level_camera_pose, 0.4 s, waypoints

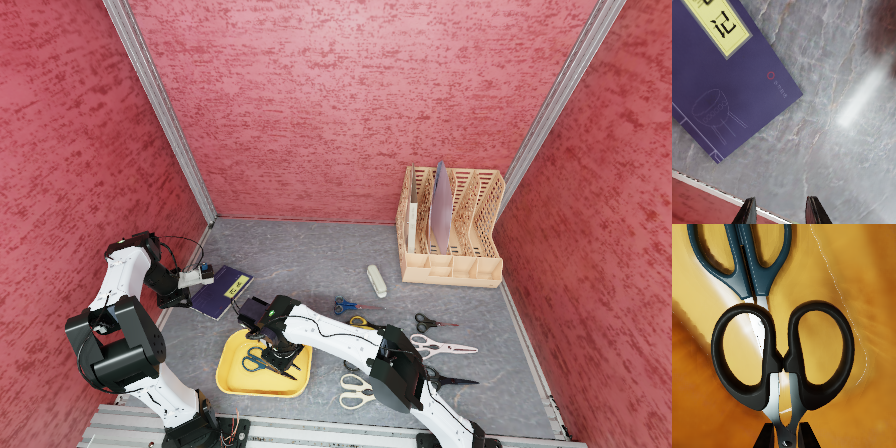R -131 781 255, -7 100 -3, 53 6 85, 13. L -427 733 400, 16 99 6, 45 -1 -89, 29. Camera 862, 0 72 69, 100 0 0
R467695314493600497553506585013 L393683350516599506545499411029

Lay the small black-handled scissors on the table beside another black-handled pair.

R468690313490599498553507584000 L393683350515599506545499411030
